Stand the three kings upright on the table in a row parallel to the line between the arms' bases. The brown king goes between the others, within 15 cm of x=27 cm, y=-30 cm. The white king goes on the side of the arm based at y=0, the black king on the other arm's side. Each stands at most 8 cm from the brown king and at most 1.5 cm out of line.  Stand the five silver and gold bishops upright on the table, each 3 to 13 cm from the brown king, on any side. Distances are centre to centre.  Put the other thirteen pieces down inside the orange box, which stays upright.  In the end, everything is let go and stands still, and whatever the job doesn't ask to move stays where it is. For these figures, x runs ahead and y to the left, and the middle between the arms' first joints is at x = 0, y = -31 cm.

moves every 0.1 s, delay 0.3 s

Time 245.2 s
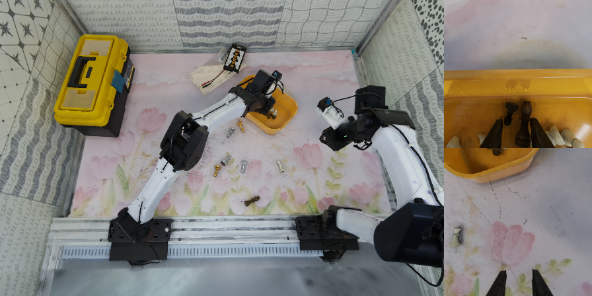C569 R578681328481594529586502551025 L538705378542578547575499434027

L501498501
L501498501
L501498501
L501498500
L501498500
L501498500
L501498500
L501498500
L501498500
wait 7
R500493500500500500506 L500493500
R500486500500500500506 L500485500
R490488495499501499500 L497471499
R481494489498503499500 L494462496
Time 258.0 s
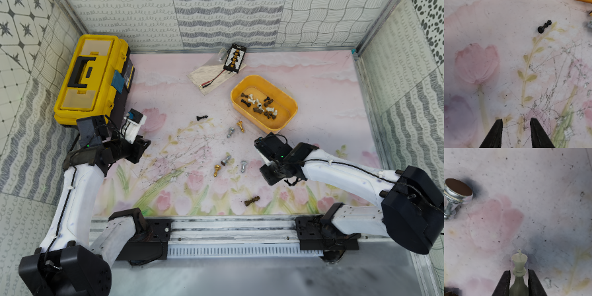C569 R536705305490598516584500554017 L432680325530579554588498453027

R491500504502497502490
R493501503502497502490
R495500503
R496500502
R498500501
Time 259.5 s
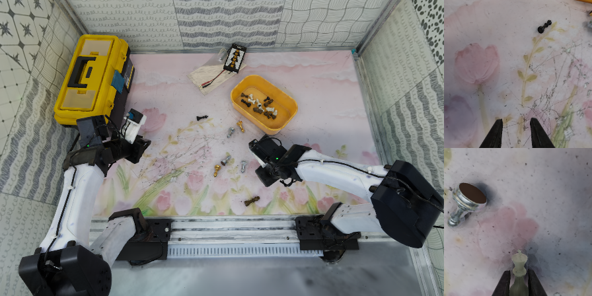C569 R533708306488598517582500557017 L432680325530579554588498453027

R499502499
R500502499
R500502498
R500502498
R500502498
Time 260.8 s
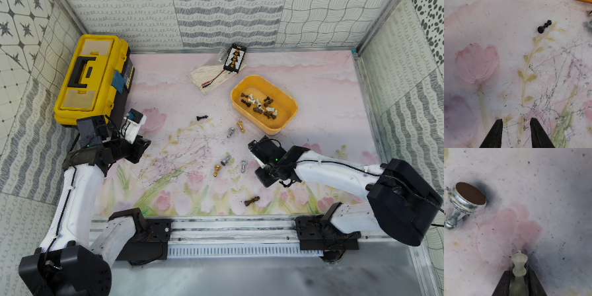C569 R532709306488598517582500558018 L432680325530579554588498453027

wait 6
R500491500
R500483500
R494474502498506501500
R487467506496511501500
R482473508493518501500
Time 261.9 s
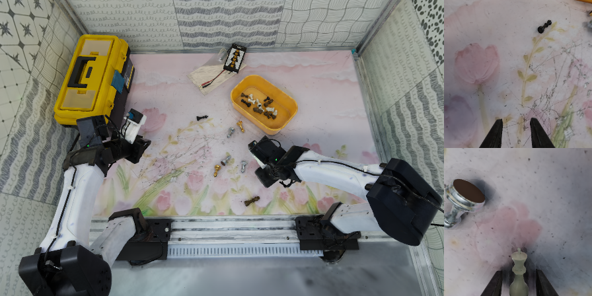C569 R533709305489598516581500558032 L432680325530579554588498453027

R482483505490523500500
R485497501486525499500
R485500499486527499500
R483499501487528500500
R481497503487528500500
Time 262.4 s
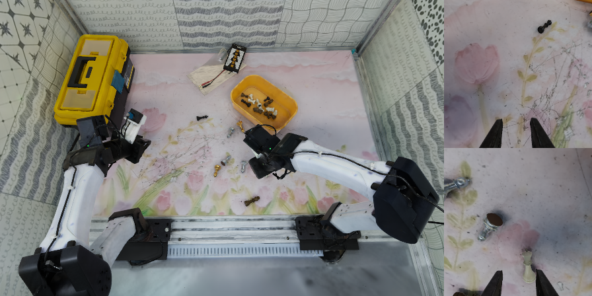C569 R526699310489599514590504543032 L432680325530579554588498453027

R480497503487528500500
R480498503487528500500
R481498502487528500500
R482499501486528500500
R482499502486528499500
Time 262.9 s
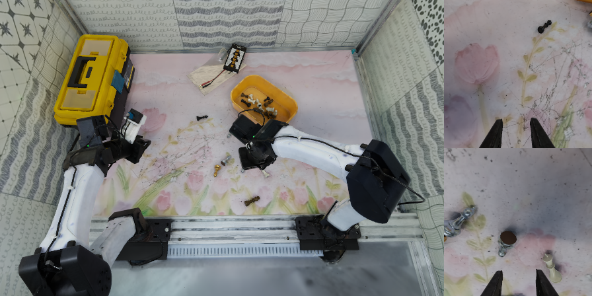C569 R517698313491600504599508512032 L432680325530579554588498453027

R482499502486529499500
R482499503486529499500
R483499503486529499500
R483500503486529499500
R483500503485528499500
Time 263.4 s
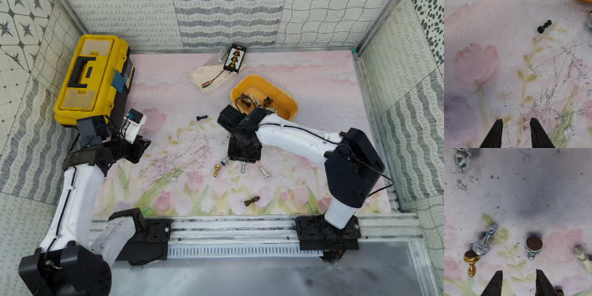C569 R508697315490599494597509479032 L432680325530579554588498453027

R490501500488521498500
R492502501489520498500
R494503501489519498500
R495503502491516498500
R496506502492514498500
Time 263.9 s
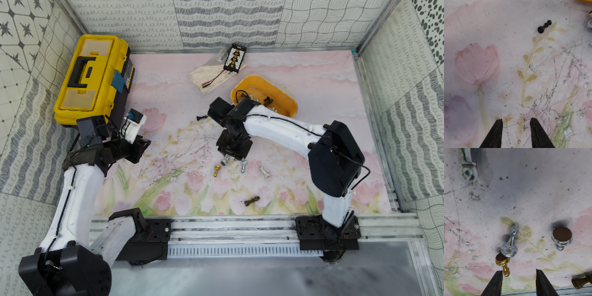C569 R500696317486598486588506453032 L432680325530579554588498453027

R498508501492512498500
R498509502493511498500
R499510502494508498500
R500511502495506498500
R501511503497505499500
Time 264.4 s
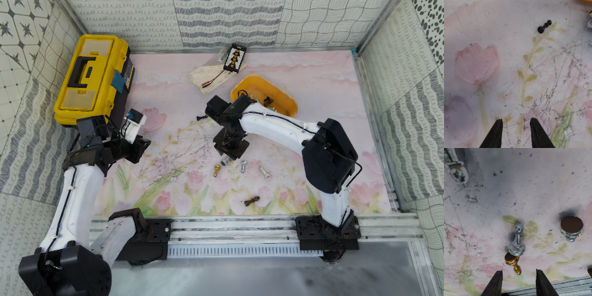C569 R497698317484597482581502441032 L432680325530579554588498453027

R501508504497504499500
R501507503498503500500
R503507502497503499500
R503507502497503499500
R504507501497503498500
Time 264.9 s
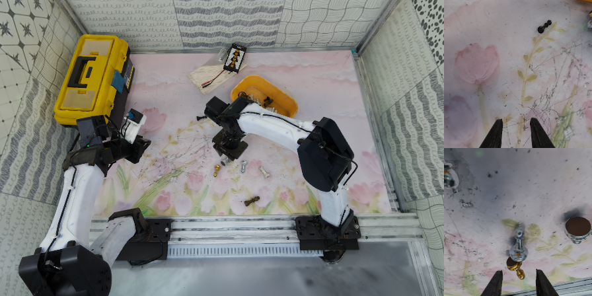C569 R497699317484597481579501439032 L432680325530579554588498453027

R504507501497503498500
R504507501497503498500
R504507501497503498500
R504507501497503498500
R504506501497502498500
R503503500
hold
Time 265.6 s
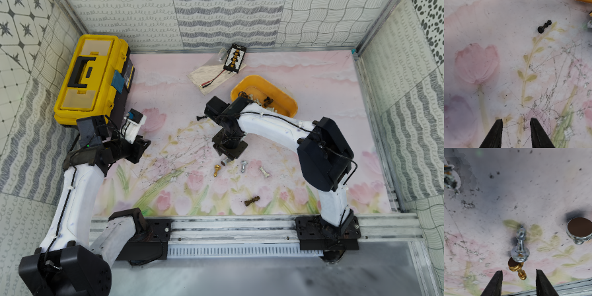C569 R497700317484597481578501438032 L432680325530579554588498453027

R500498499
R500498499
R500498499
R501498499
R501498499
R500498499
R500498499
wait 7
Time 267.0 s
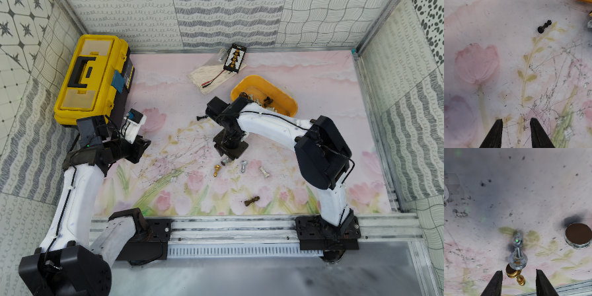C569 R498701317485597479578499437032 L432680325530579554588498453027

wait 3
R500507501
R500512502
R500516502
R500518501
R502515500
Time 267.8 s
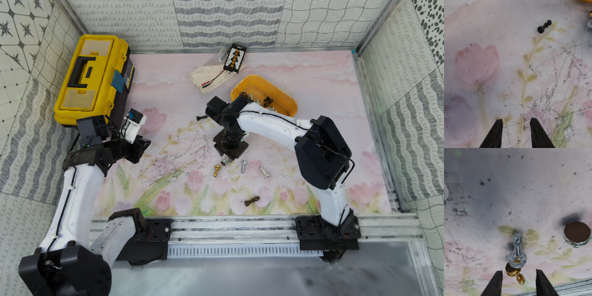C569 R497701318485597479578498437032 L432680325530579554588498453027

R502514500
R502513500
R502515500
R503514499
R503513499
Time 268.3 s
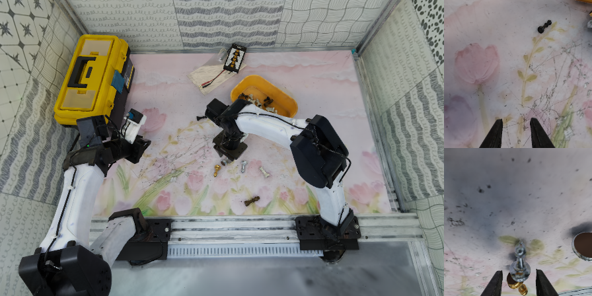C569 R497705318485597480578499437032 L432680325530579554588498453027

R503511500
R503509500
R503508499
R503508499
R503508498
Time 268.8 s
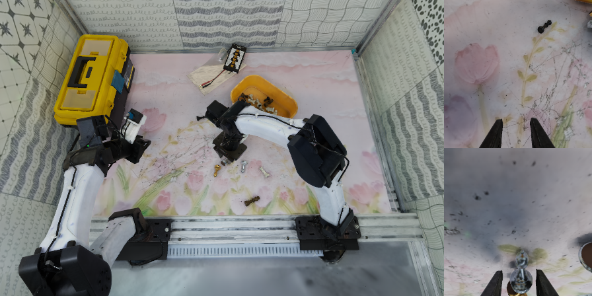C569 R497707318485597480578499437032 L432680325530579554588498453027

R504507498
R504507498
R504507498
R503507498
R504507498
R504506498
R504507498
R503506498
R503506498
R503506498
R504506498
R504506499
R503505499
R502504500
R502504500
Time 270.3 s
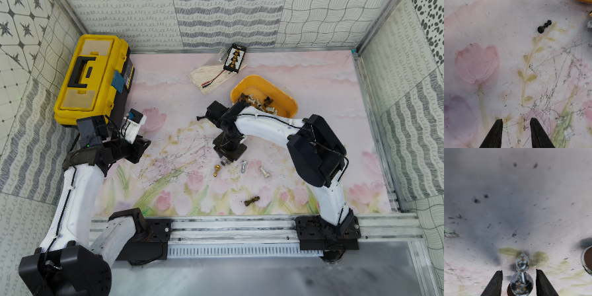C569 R497708318485597479578499437032 L432680325530579554588498453027

R502504500
R502504500
R502504500
R502504499
R502503499
R501502499
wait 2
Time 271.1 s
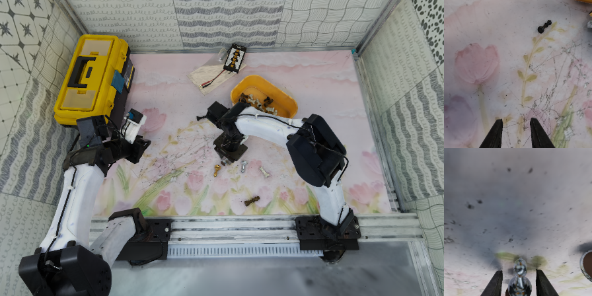C569 R498709318485597479577498437032 L432680325530579554588498453027

R500500500500500500468
R500500500500500500468
R500500500500500500487
R500500500500500500487
R500500500500500500487
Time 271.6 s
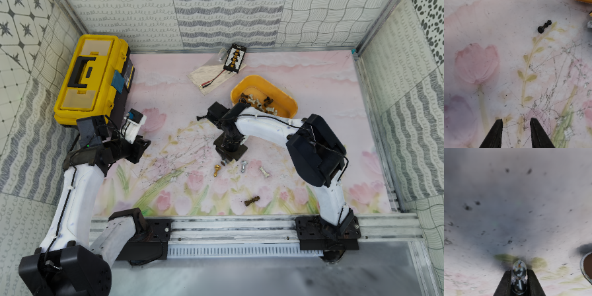C569 R498709318485597479577499437014 L432680325530579554588498453027

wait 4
R500491500
R500483500
R498468502504499498490
R493454505509498497490
R487455509516495495490
R486461510522494492490
R486471509525493489490
R488477512527494488490
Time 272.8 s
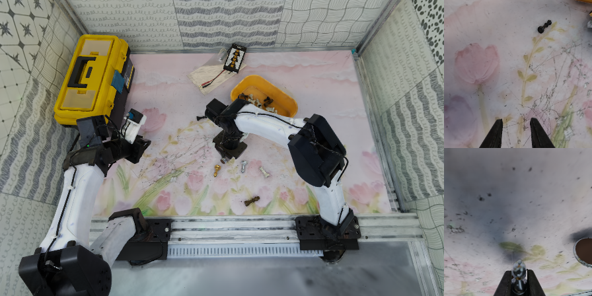C569 R496703320488598483578499438014 L432680325530579554588498453027

R488480517529494488490
R489485520529495487490
R488489521529495487490
R487492521530495486490
R487492521530494486490
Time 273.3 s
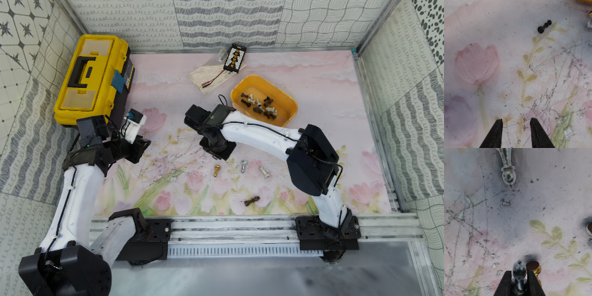C569 R489697321499599511585506448014 L432680325530579554588498453027

R485489522531494488490
R483486524532494489490
R482484524532494489490
R481483524532493489490
R480483523532492489490
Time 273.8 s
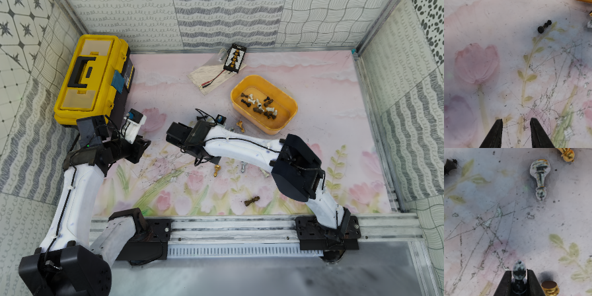C569 R484699325513591540591505458014 L432680325530579554588498453027

R481482522533492488490
R479481521533492489490
R478481520533492489490
R478480520533492489490
R478483519532493490490
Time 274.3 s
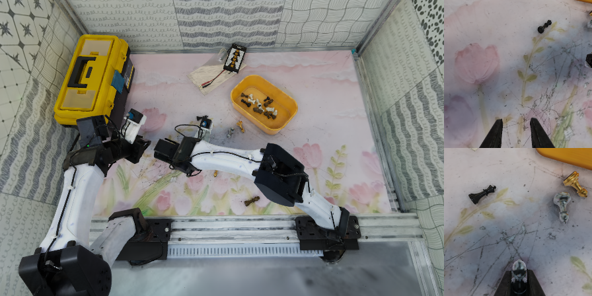C569 R478700331519572567595504469014 L432680325530579554588498453027

R479487517531493491490
R483492512524495495490
R488496507518497497490
R491497504513499499490
R493497502510499499490
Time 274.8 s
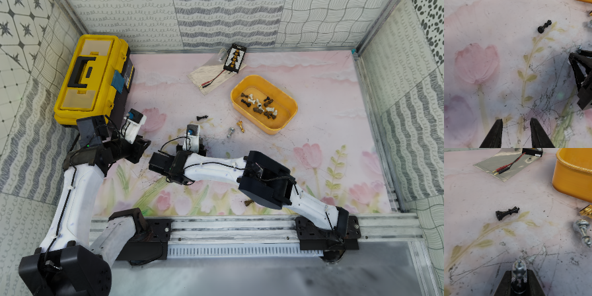C569 R473702336519547586598498479014 L432680325530579554588498453027

R495498500508500499490
R496497499508500499490
R497498499507500499490
R496498499507500500490
R497500498506500500490
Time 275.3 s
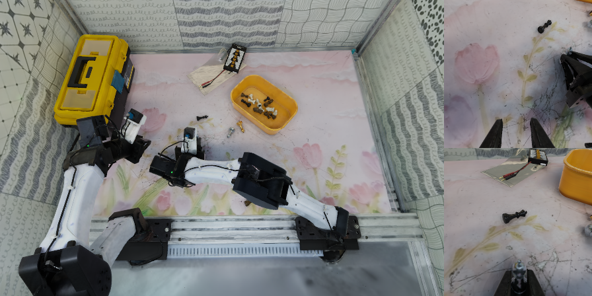C569 R471705338518542589598498481014 L432680325530579554588498453027

R497500498506500499490
R498499497505500499490
R498500496504499498490
R498500496503499499490
R498500496503499499490
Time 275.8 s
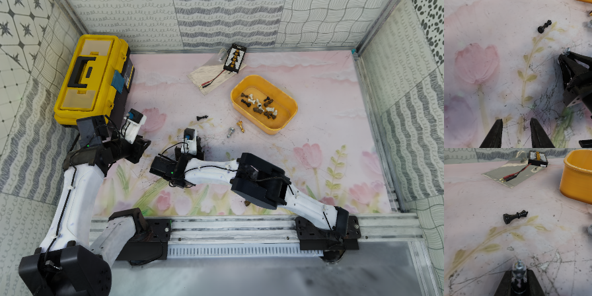C569 R471705338518539590598500480014 L432680325530579554588498453027

R498500496
R498500496
R498500496
R498500496
R498500497
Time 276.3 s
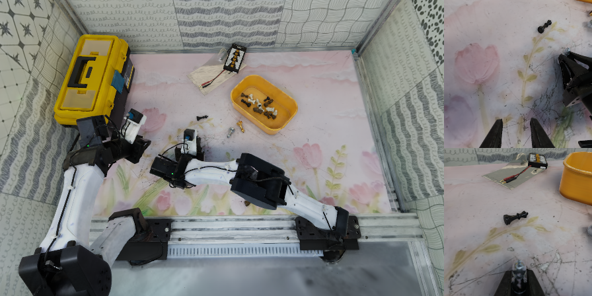C569 R471705338518538591598500480014 L432680325530579554588498453027

R499500497
R499500497
R499500498
hold
hold
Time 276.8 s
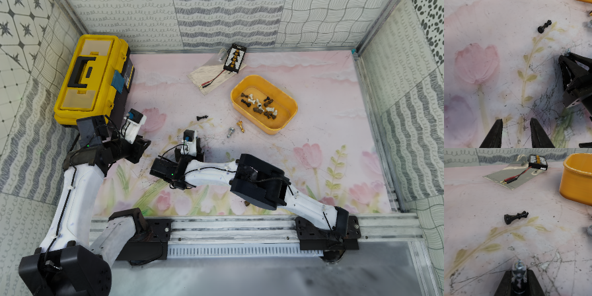C569 R471705338518537591598500481014 L432680325530579554588498453027

hold
hold
hold
hold
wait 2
R501500501500501499523
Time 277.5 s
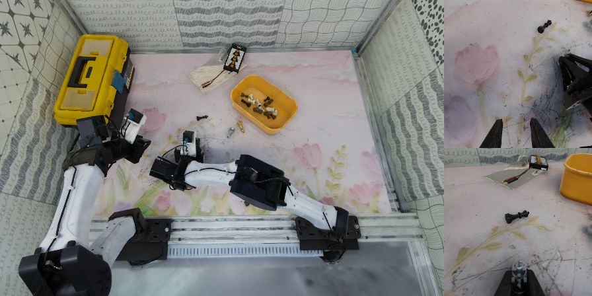C569 R470705337517537591598500481014 L432680325530579554588498453027

R501500501500501499523
R500499501500500500519
R498495502
R497491502501501503500
R497491502501501503500
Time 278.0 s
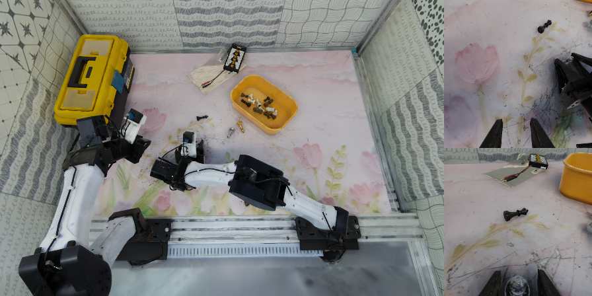C569 R471707337519537591598496481036 L432680325530579554588498453027

R497486502501501503500
R496482502502500504500
R495472503502501504500
R495463503502501505500
R495459503502501505500
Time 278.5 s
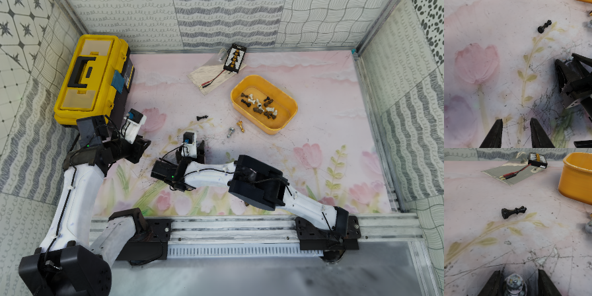C569 R472707337519537591598495481036 L432680325530579554588498453027

R495457503502501506500
R494459503503501507500
R493461503503501508500
R493463503503501509500
R493464503503501509500
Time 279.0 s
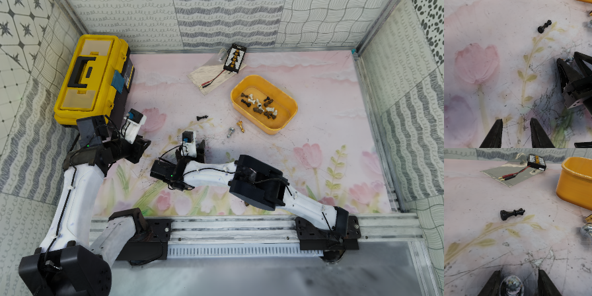C569 R472705337521537590598491481036 L432680325530579554588498453027

R493465503504500510500
R492465504504500510500
R493465504503500509500
R493467503503501508500
R494469503503501508500
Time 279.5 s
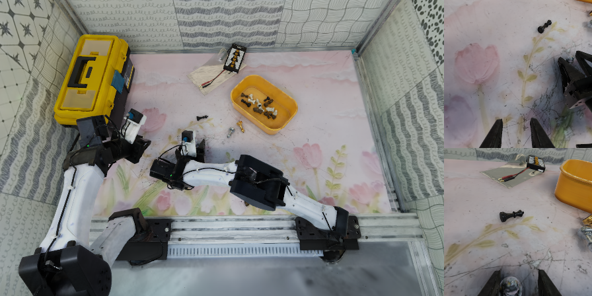C569 R472704337521537590598491481036 L432680325530579554588498453027

R493469503503501508500
R493470503503501508500
R493470503503501509500
R493470503503501509500
R493471503503501509500
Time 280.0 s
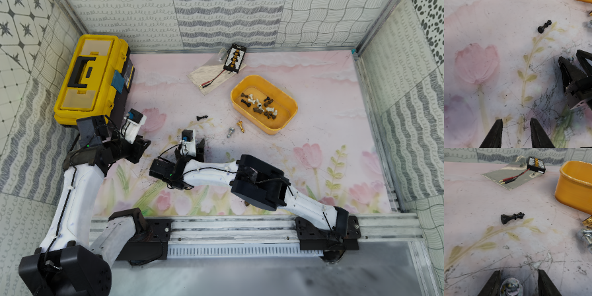C569 R472703337520537590598492481036 L432680325530579554588498453027

R493471503503500508500
R493471503503500508500
R494471503503501508500
R494471503503501508500
R494471503503500508500
R494471503503500508500
R494471503503501508500
R495471503503501508500
R494471503503501508500
R494471503503500508500
R494471503503500508500
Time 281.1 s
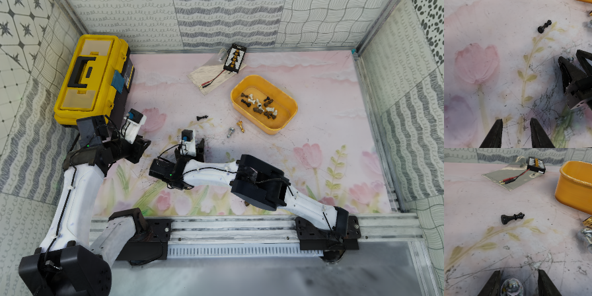C569 R472703337520537591598492481036 L432680325530579554588498453027

R494463503503501508500
R495455503503501508500
R496436499502501508500
R498419496501501509500
R497425496501501510500
R506445485497501510500
R516470474493502509500
